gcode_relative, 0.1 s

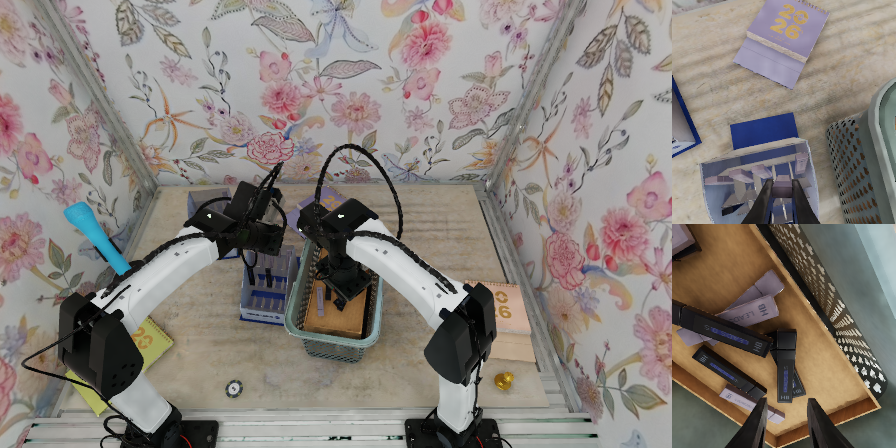R 247 -70 192, 1 1 -100, -74 -67 -1, 28. L 392 91 193, 52 -24 -82, -35 -93 5, 13. Camera -123 -61 884, 63 0 -78, 0 -100 -1

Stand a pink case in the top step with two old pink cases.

T1 G91 G1 X-0.1 Y-0.2 Z-2.5 A0.0 B0.0 C0.0 S27.9
T2 G91 G1 X-0.1 Y0.1 Z-6.0 A0.0 B0.0 C0.0 S6.6
